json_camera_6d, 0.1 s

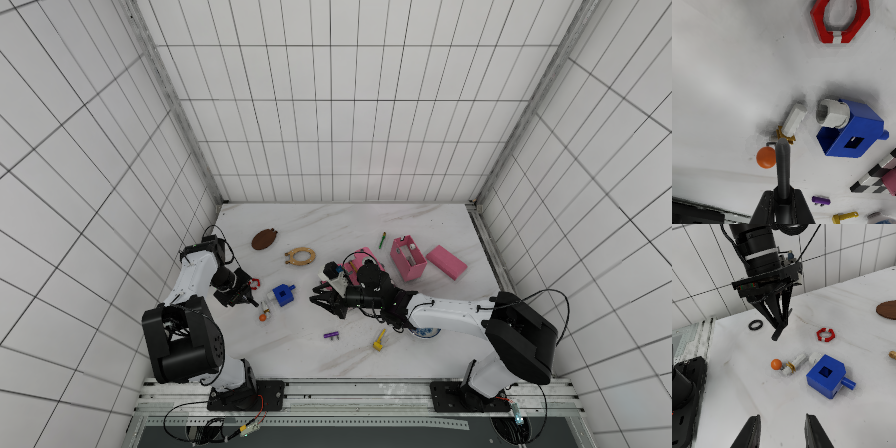R -56 196 747, -94 6 34, 24 -59 77, 29. L -268 227 830, 30 60 74, 60 -72 35, 11. Camera 882, 0 -64 -76
{"right": {"position": [-0.056, 0.196, 0.747], "rotation": [-0.244, -0.806, -0.539, 0.242, -0.589, 0.771], "gripper": 0.029}, "left": {"position": [-0.268, 0.227, 0.830], "rotation": [-0.741, -0.343, 0.577, 0.602, -0.720, 0.346], "gripper": 0.011}}

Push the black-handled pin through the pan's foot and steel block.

{"right": {"position": [-0.094, 0.187, 0.759], "rotation": [-0.223, -0.877, -0.425, 0.367, -0.479, 0.797], "gripper": 0.028}, "left": {"position": [-0.234, 0.201, 0.810], "rotation": [-0.772, -0.350, 0.530, 0.542, -0.799, 0.261], "gripper": 0.000}}
